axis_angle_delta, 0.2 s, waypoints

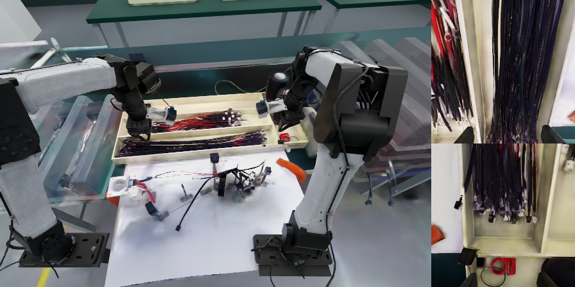R 388 -332 108, 1 17 -99, 99 15 4, 53. L 348 134 103, 0 1 -100, -99 -12 0, 60. Camera -65 -108 607, 59 0 -81, 0 -100 0

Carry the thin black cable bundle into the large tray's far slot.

right position: -0.8 2.6 0.5; rotation: -0.75 0.24 -0.62 3.9; gripper: 5.2
left position: 0.0 0.0 0.0; gripper: 6.0
